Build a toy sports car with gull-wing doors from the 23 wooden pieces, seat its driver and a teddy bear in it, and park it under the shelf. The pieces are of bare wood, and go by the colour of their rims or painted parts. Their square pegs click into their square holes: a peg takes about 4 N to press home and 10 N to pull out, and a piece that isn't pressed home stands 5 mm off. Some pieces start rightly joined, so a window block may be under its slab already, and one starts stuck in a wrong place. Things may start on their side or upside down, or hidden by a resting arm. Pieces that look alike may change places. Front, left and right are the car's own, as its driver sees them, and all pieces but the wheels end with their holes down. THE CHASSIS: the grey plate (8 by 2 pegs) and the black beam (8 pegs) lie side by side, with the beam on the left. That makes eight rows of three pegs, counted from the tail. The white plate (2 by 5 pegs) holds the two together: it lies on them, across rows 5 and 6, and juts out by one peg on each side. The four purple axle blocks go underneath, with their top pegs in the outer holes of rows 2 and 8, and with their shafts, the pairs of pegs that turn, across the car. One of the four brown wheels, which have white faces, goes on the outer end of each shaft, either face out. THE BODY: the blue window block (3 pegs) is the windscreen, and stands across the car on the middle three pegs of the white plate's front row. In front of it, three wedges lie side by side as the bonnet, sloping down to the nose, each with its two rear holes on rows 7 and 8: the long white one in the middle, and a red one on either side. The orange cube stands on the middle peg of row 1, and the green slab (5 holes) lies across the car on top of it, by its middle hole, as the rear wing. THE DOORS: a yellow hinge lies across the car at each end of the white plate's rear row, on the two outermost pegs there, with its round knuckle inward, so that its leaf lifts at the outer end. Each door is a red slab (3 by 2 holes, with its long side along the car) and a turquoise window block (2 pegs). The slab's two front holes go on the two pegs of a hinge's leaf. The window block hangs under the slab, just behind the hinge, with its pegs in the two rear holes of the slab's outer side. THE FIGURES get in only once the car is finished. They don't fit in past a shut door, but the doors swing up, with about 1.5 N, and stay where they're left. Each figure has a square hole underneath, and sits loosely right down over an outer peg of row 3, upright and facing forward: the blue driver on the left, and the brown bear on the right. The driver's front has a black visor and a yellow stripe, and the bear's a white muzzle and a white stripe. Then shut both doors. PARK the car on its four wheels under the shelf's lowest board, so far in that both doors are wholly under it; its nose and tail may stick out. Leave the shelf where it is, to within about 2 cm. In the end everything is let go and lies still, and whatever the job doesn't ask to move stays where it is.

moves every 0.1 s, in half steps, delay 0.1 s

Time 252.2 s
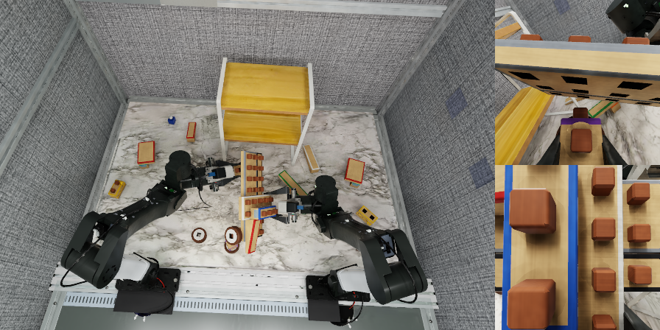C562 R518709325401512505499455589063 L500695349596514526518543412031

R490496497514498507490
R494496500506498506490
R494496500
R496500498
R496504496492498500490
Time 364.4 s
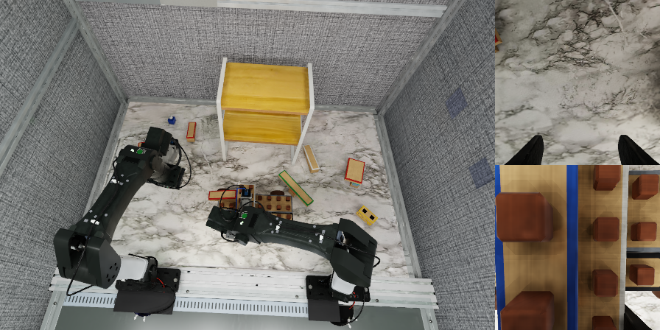C562 R504728314502593536600499496063 L443711347506597525597500477066

R498522504
R498524504
R498520504
R498520504
R496518504
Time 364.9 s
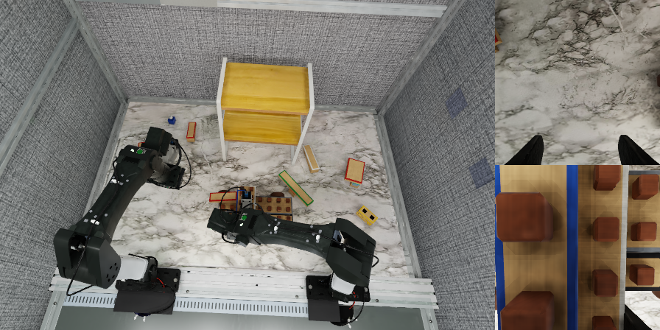C562 R504731314502593536600499496063 L443711347506597525597500477066

R498522504
R498520504
R500520504
R498518504
R500518500500500500490
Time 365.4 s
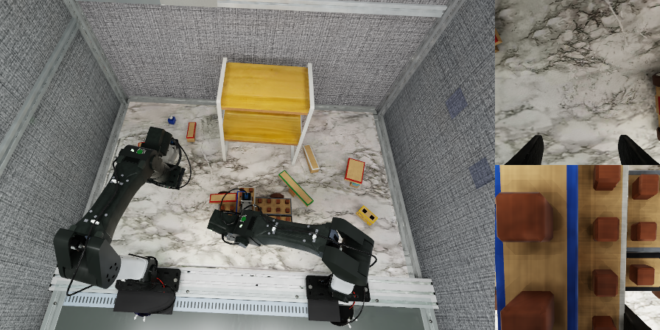C562 R504734314502593536600499496063 L443711347506597525597500477066

R502518496498500498490
R506522492494500496490
R509524487492500494490
R513528483490498493490
R515532479487498491490
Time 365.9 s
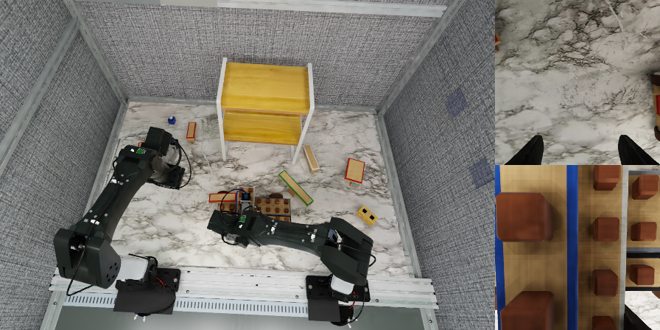C562 R503735314501593537600500496063 L443711347506597525597500477066

R519536475483498491490
R520540471481498489490
R520542467479498489490
R522546465477498489490
R522544465477498489490
R522544465477498489490
R522544465477498489490
R522544465477498489490
R520544465477498489490
R500500500500500500490
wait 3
R502502498498500500516 L500500500500500500494
R502502498498500500516 L500500500500500500494
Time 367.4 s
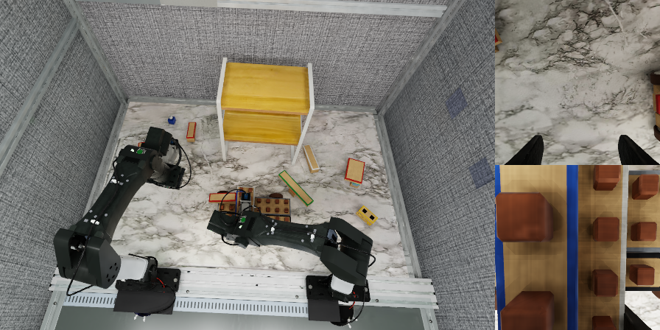C562 R503735314501593537600500496063 L443711347506597525597500477065

R502502498498500500515
R500504492
R497506490494498502500
R497506490492498502500
R497506490492498502500
R499506490492500500500
R497494486492498500500 L501504512504500500500
R497482484492498500500 L503508522506500500500
R495448476494498502500 L509520554516498499500
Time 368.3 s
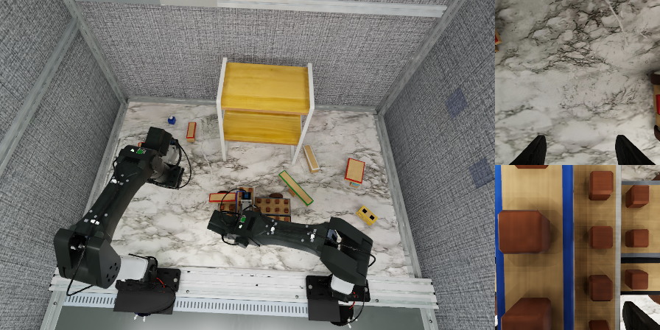C562 R504735316503592540600499495078 L443711347506597525597500477061

R490416470494500504500 L513532585526496499500
R517384483492498504500 L519546625538494500500
R550364495490498503500 L522552653550492499500
R593372509488496497500 L524546673564490498500
R619390519484494493500 L524536681572488498500
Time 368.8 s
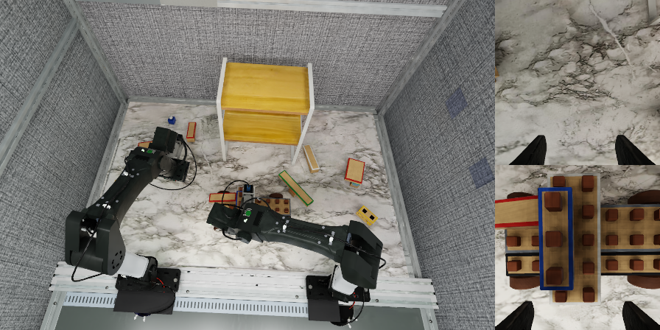C562 R506718317501591540600501494078 L445721362506593537598502480061

R636424525479490489500 L524522675578488496500
R636448529475484489500 L523508669582486493500
R632476535474476493500 L516494651584486491500
R624498541472470498500 L514482637586484489500
R618522540474466503500 L510468616585484487500
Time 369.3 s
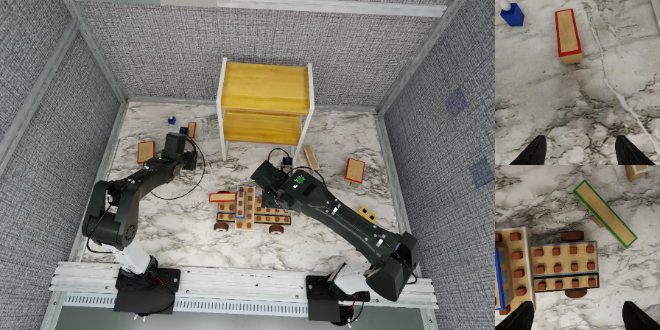C562 R536703329508594534599495489078 L448734386504574567599506488061

R608536540476462507500 L508458600585482485500
R594538535483458511500 L502448580581482485500
R580528536493458516500 L498442564579484484500
R556518527499460518500 L497450556563486486500
R539512520503462518500 L499462554549490489500
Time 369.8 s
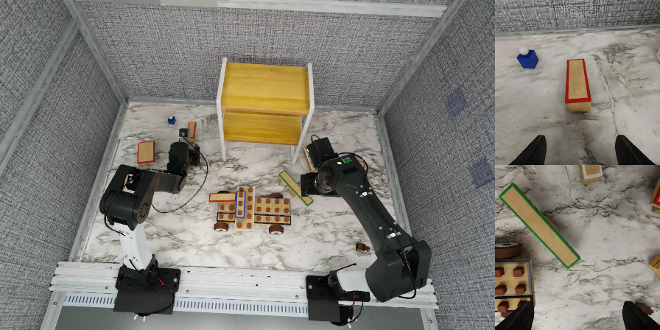C562 R565710338508597521600492497078 L448737399501544590600503498061

R511504513505468518500 L499468548536492492500
R495500510507474516500 L500470542528494494500
R482496507507480516500 L502466534524496495500
R478494503505484514500 L501468526520496497500
R476492501505488514500 L501474520516496497500
